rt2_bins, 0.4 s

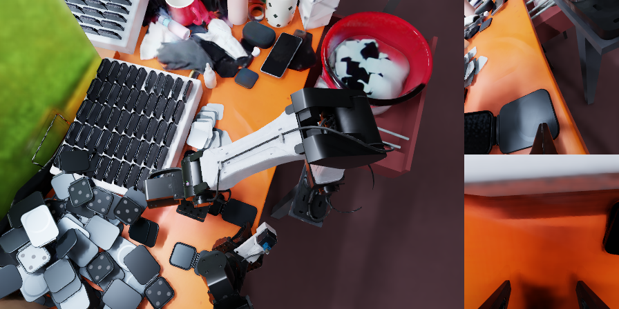R 265 -75 27, 12 0 -99, 2 -100 0, 68. L 131 -49 16, 4 -84 -54, -88 22 -41, 0. Camera 146 7 770, 11 -28 -96, -93 -36 0

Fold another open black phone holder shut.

0 128 128 128 128 127 128 158 127 128 128 128 128 129 255
